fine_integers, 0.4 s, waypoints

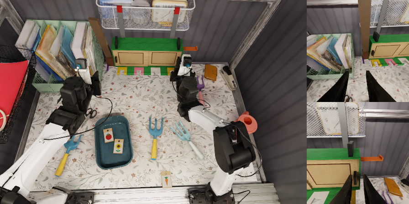R 552 -183 268, 100 -3 6, -3 -100 -1, 23. L 453 198 308, 96 -4 -28, -5 -100 -3, 41. Camera 12 -1 908, 46 -7 -89, -4 -100 5
55247,-18319,26758,21471,-507,22729,2258,45282,19821,30800,25075,-862,18785,4084

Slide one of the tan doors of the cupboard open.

56684,-17400,24788,21914,-159,22348,2178,39942,22736,24552,27959,-1713,14666,4070
